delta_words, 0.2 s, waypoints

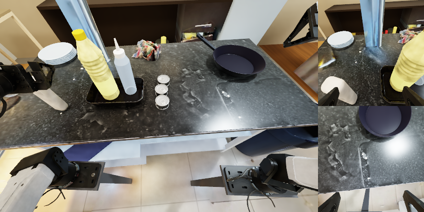R 367 154 290, 0 88 47, 100 1 -2, 95. L -360 210 272, -10 37 92, 99 5 9, 94. Camera 459, -1 83 56, 100 1 0

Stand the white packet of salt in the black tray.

R right 0 open 1 L left 13 down 10 near 15 tipnear 11 cw 10 tipright 2 open 1
